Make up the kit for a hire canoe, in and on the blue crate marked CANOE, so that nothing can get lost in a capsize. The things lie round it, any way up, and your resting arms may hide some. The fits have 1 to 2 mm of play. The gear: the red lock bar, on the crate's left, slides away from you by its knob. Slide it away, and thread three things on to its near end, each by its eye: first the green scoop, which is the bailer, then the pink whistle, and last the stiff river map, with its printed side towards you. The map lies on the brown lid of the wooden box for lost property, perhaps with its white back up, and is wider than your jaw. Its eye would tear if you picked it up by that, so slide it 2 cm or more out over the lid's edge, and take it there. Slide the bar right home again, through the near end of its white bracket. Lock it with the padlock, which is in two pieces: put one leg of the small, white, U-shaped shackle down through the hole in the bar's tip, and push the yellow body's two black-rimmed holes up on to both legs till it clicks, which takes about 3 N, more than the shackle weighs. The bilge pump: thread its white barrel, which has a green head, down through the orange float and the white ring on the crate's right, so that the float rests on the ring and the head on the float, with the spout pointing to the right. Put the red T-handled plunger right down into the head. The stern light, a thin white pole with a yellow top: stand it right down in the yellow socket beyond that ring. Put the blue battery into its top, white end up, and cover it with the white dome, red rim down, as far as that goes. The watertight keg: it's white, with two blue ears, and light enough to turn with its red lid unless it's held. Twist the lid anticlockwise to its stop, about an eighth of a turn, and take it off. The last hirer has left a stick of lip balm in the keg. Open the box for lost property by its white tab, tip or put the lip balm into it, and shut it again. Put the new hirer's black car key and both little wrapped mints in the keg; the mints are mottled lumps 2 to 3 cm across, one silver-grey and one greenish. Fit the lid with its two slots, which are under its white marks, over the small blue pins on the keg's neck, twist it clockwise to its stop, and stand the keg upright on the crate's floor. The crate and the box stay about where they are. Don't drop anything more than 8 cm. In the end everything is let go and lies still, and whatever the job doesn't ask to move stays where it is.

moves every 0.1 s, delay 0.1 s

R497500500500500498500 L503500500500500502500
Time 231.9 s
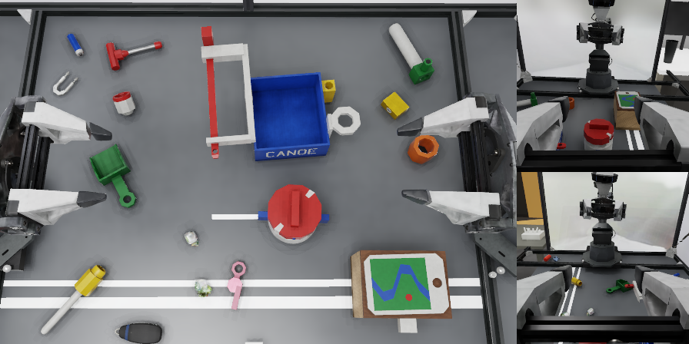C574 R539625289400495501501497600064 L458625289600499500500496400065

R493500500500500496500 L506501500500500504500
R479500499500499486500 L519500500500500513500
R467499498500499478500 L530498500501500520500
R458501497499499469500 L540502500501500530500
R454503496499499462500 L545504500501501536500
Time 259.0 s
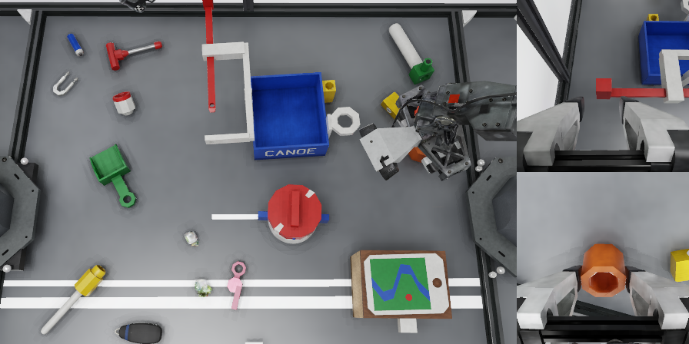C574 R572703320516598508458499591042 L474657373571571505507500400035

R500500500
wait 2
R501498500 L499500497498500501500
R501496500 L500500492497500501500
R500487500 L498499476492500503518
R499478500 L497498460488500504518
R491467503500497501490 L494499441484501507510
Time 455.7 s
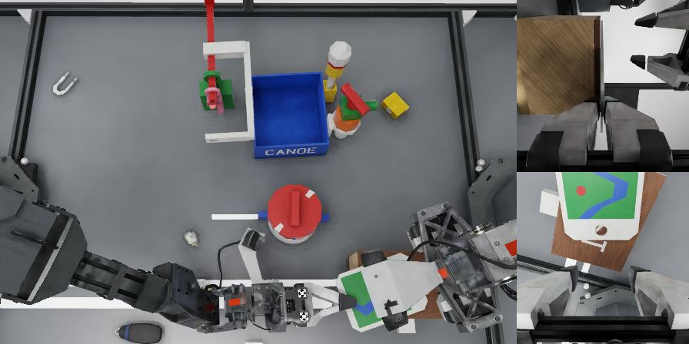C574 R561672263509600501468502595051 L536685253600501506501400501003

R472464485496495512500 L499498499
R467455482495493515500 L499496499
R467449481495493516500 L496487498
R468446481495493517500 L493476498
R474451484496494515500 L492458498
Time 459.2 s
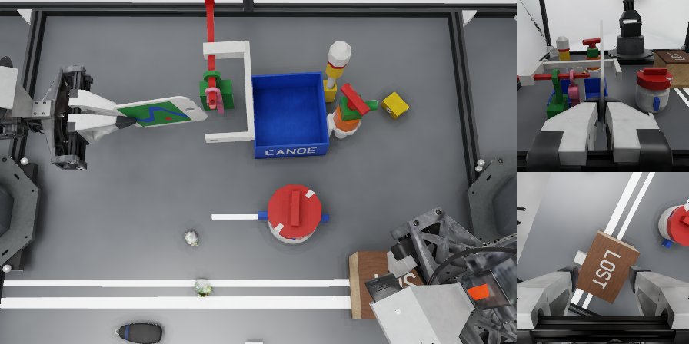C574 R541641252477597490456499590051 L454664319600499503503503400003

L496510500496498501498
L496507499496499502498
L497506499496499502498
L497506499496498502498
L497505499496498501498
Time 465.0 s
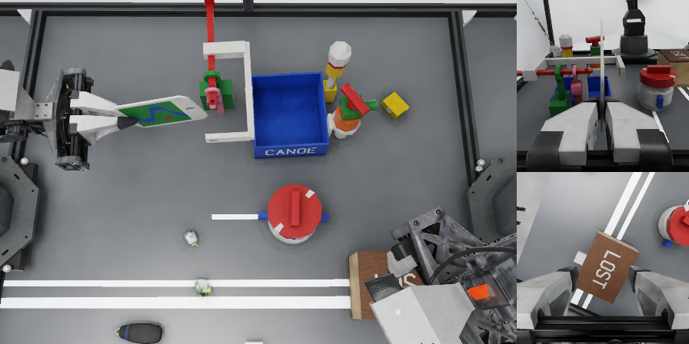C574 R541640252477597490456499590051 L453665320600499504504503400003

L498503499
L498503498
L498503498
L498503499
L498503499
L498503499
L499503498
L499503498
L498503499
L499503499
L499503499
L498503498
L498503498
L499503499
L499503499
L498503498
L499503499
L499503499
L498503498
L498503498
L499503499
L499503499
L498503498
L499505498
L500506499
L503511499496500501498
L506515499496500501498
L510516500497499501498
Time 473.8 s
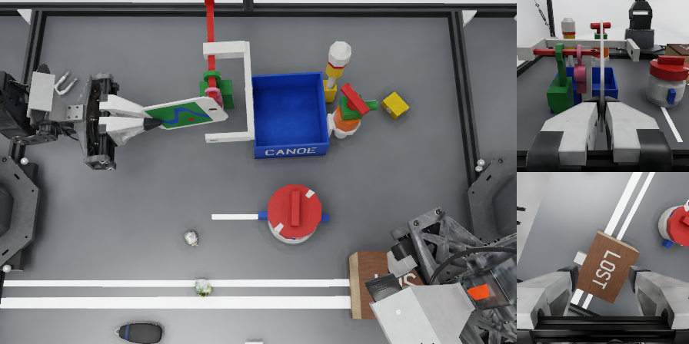C574 R541640252477597490456499590051 L461675324600499505505499400003

L500500505
L500500506
L501500507
L501500505
L501500504
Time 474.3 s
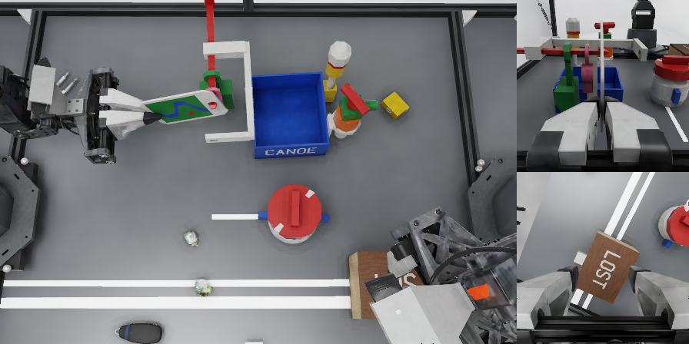C574 R541640252477597490456499590051 L460675326600499506505498400003

L501500504
L500500503
hold
hold
hold
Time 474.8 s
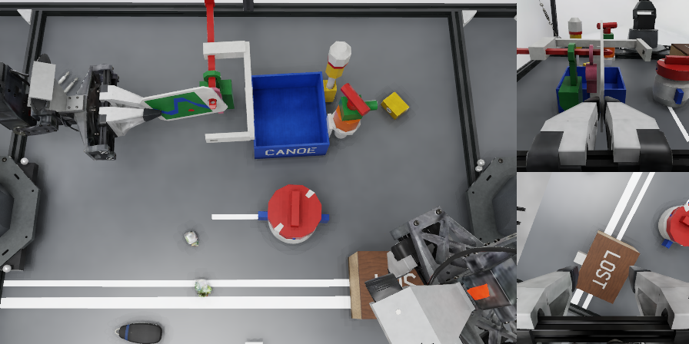C574 R541640252477597490456499590051 L460675327600499505505499400003

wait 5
R496500502500501501500
R493500503499502501500
R477501510498506503494
R462501516496509505494
R447502527495513507500
R439501533494515508500
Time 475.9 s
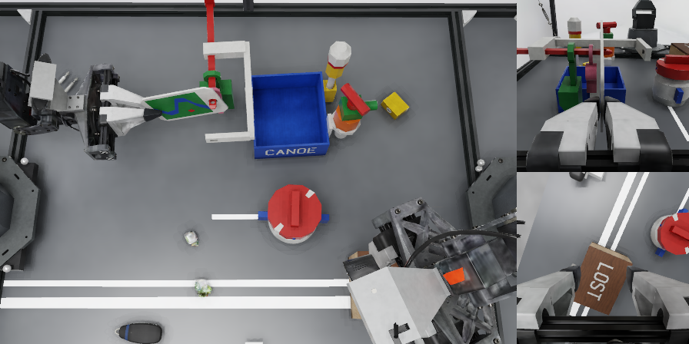C574 R533640255471595488462500592046 L460675327600499505505499400003

R437502541494516509500
R439502546495516510500
R443502551495515510500
R446502553496515510500
R451502558497515510500
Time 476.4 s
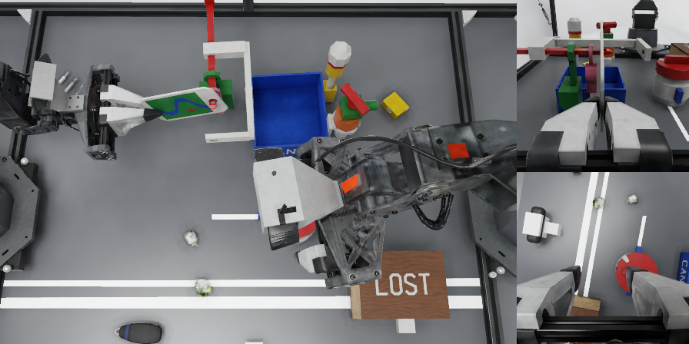C574 R507641274456589489484504599046 L460675327600499505505499400003

R454502561497515510500
R459502564498515510500
R463502567498515510500
R468501569499514510500
R472502570500514509500
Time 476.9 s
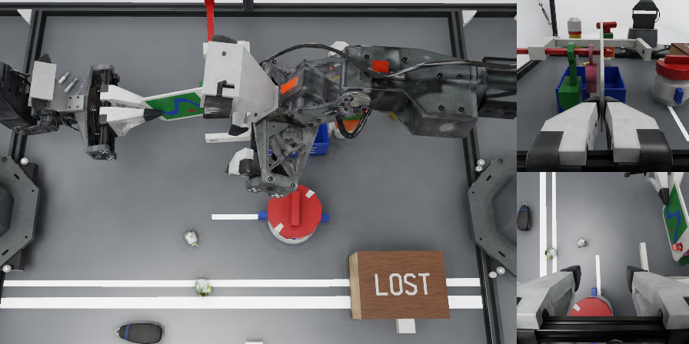C574 R489643301442581498506507600046 L460675327600499505505499400003

R477502573500514509500
R481502573500514509500
R485501575501514510500
R489501575502514510500
R494501576502514509500
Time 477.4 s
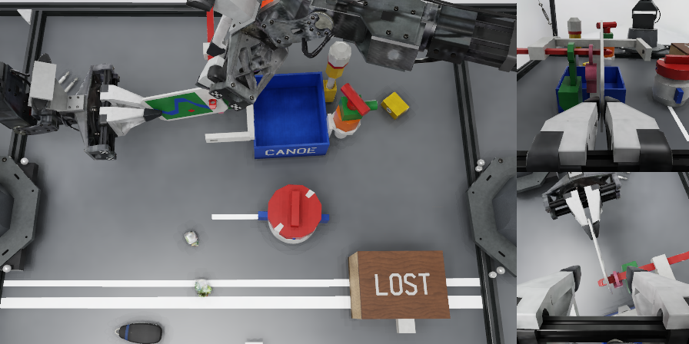C574 R480646333433574512526508596046 L460675327600499505505499400003

R498501576502514509500
R502502573503514508500
R504503569503513508500
R502507553503509506500
R499510540502507505500
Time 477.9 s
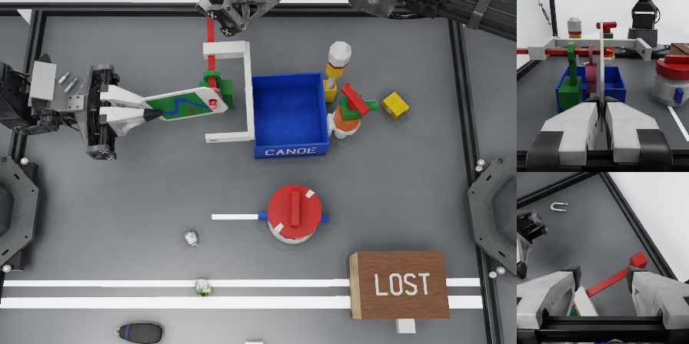C574 R480650364430566528544509589046 L460675327600499505505499400003

R496512523501504503500
R494512512501502502500
R495506505
R497501504
R498496502
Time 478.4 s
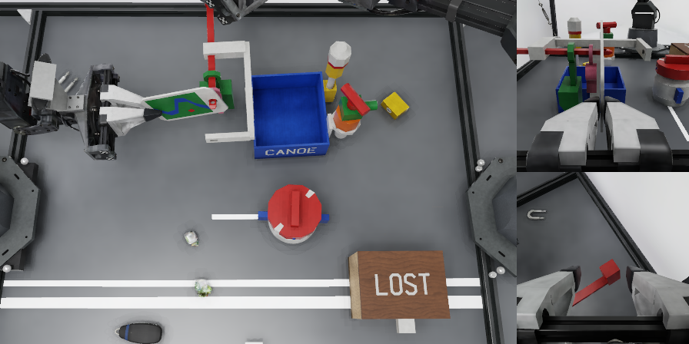C574 R479657372430564532548509587046 L460675327600499505505499400003

R499494502
R499493502
R499493502
R499493501
R499493501
R499493501
R499493501
R499493501
R500494501
R500494501
R500495501
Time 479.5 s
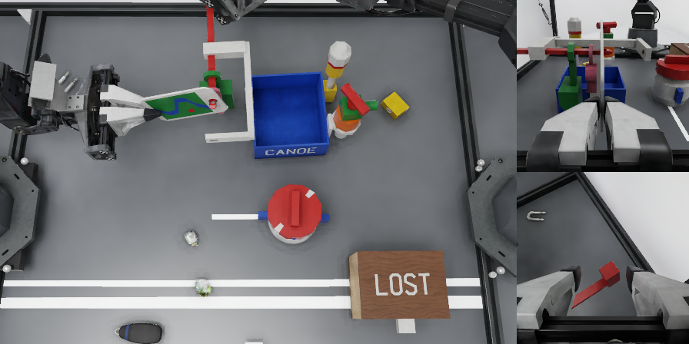C574 R479657373430564532548509587046 L460675327600499505505499400003

R500495501
R500496500
R500496500
R500496500
R501496500
R501496500
R501497500
R501497500
R501497500
R501497500
R501497500
R501497500
R501497500
R499499501
R498501501
R496504502
R495506502
R494509502
R493513502
R494513501
R493513501
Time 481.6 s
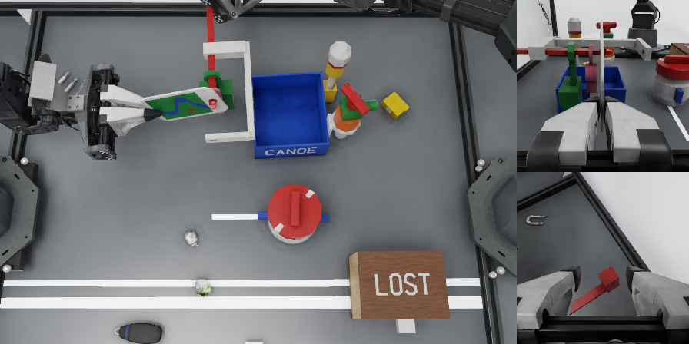C574 R478657374429562533548509587046 L460675327600499505505499400003

R493513501
R492514500
R492514500
R493513499
R494511495
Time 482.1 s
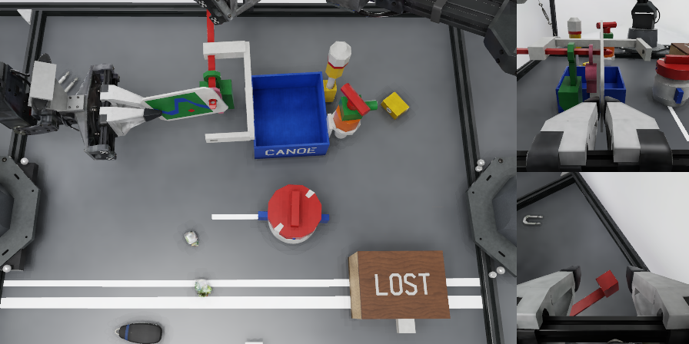C574 R476660375429563533549509587046 L460675327600499505505499400003

R494510492
R495510492
R496511489
R498511488
R499511486
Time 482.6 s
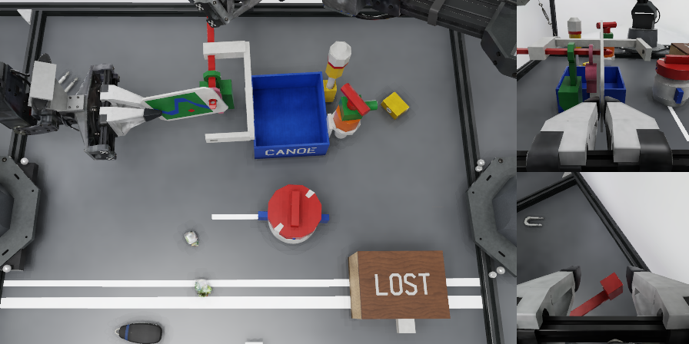C574 R475661374429562533548508587046 L460675327600499505505499400003

R499507486
R499505486
R498502484
R498501482
R497501480
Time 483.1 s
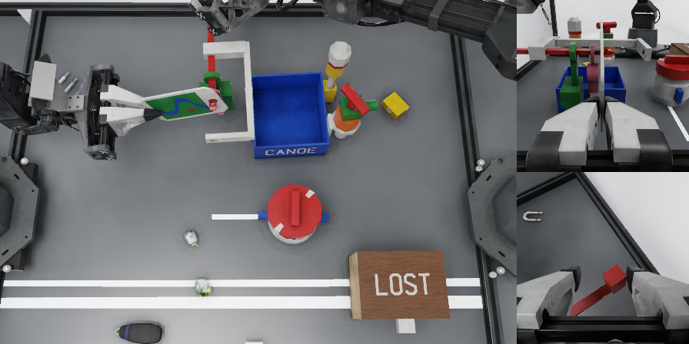C574 R476663372430563534549508587046 L460675328600499505505499400003

R497501479
R496501479
R497501479
R496501479
R496501479
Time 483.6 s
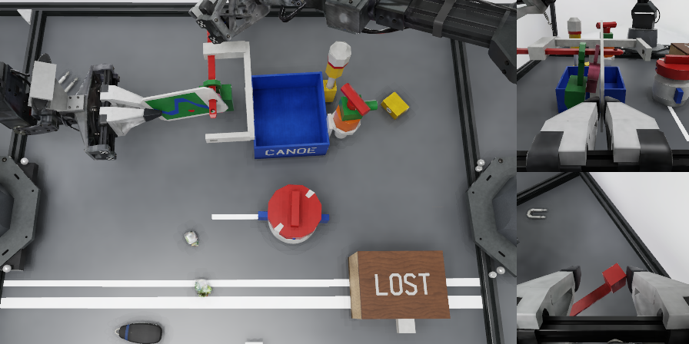C574 R476663368430563534550508586046 L460675327600499505505499400003

R497501479
R497501478
R497501478
R496501479
R496501478
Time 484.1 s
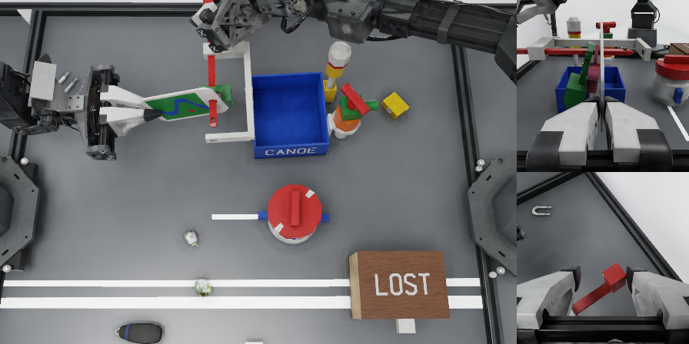C574 R476663365430563534550508586046 L460675327600499505505499400003

R497501478
R496501478
R496501481
R496501482
R496502479
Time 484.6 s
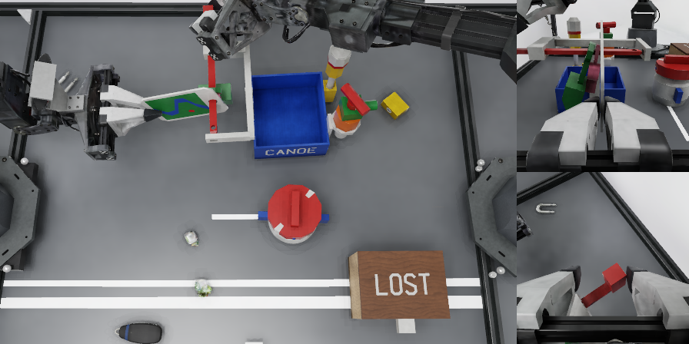C574 R476663362430563534550508586046 L460675327600499505505499400003

R496502478
R496501479
R496501479
R496501479
R496502479499497500500
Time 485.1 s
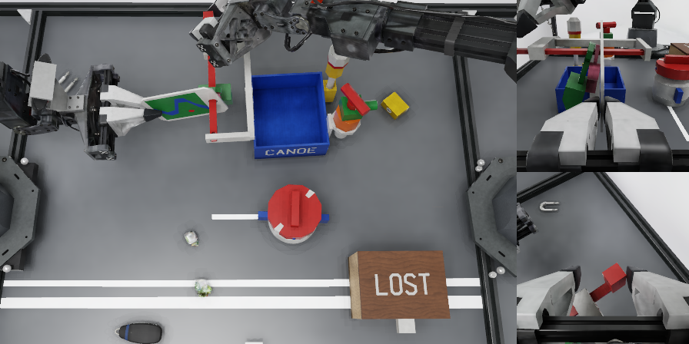C574 R477663359430563535550508586046 L460675327600499505505499400003

R497502480499497500500
R496502479
R496501481
R496502484
R496501485
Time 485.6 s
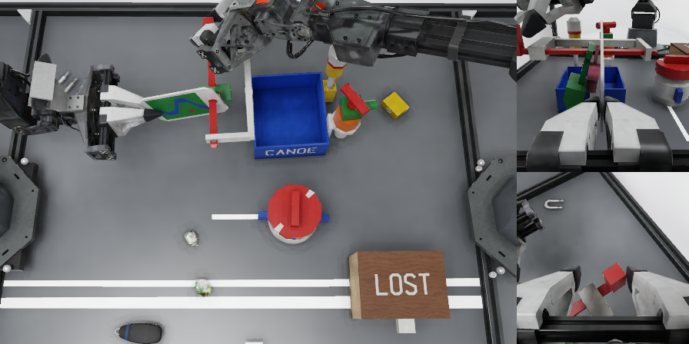C574 R477663356430563534550509586046 L460675327600499505505499400003

R496501485
R496501486
R496502486
R496501486
R496502486
R496501486
R497502488
R498502492
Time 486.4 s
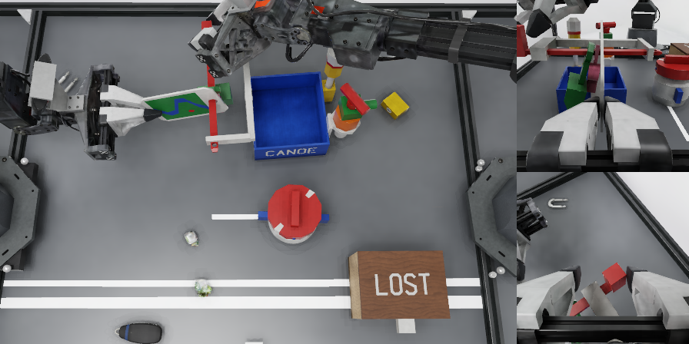C574 R476663354430563533549509587046 L460675327600499505505499400003

R499502495
R499501496
R499502496
R498502496
R498502496
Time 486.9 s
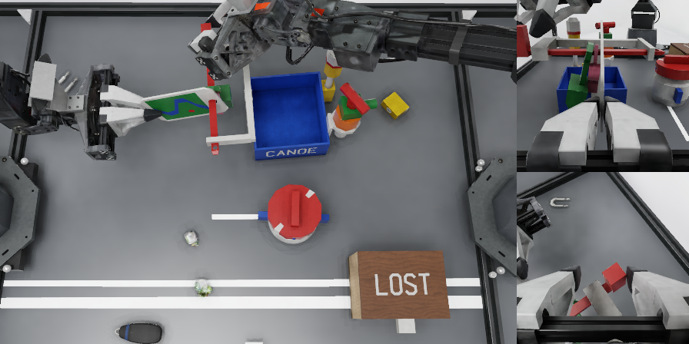C574 R476663354429563533548509587046 L460675327600499505505499400003

R498502496
R499502497
R499502497
R499502497
R499502497
R499502497
R499502497
R499501497
R499501497
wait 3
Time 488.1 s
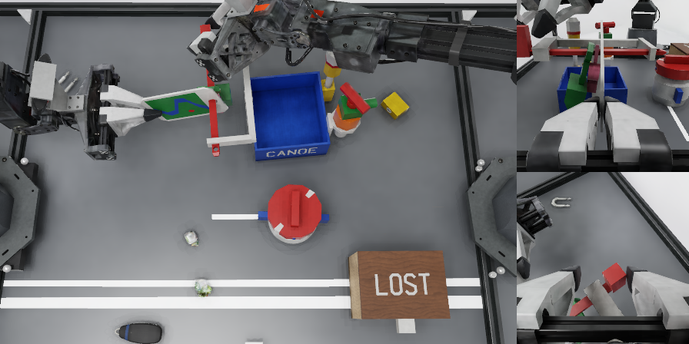C574 R476663353429563532548509587046 L460675327600499505505499400003

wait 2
L501500500500499500514
L500500499500500500513
L500500499500500500509
R501501503 L500500498
R501501504 L501500497
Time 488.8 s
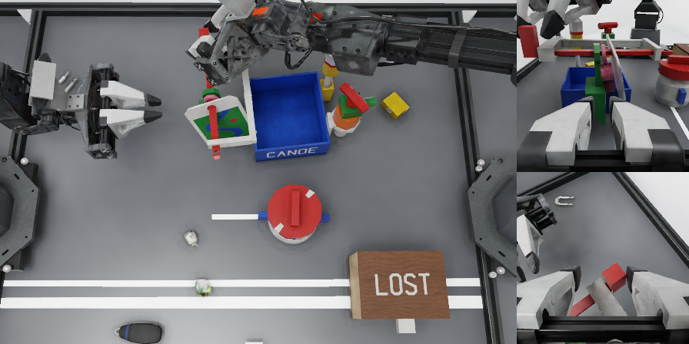C574 R475663351429563532547509588046 L460675328600499506506499400014

R502501505 L500500497
R502501505 L499500497
R502501505 L497500496
R502501505 L489500496
R502501504 L483500496
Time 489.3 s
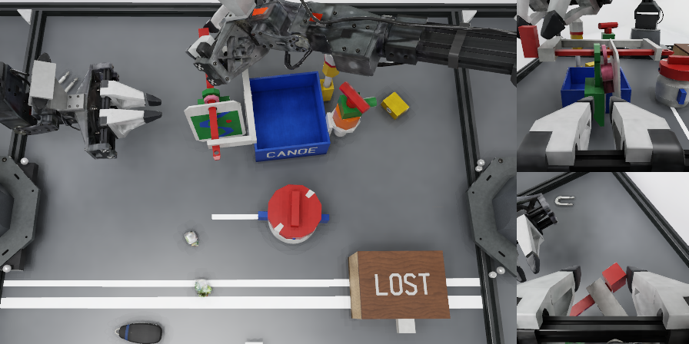C574 R475663351429563532547509588046 L460675328600499506506499400014

R502501503 L484500498
R501500502 L486500496
R501499503 L487500495
R501499502 L488500495
R501499502 L490500495
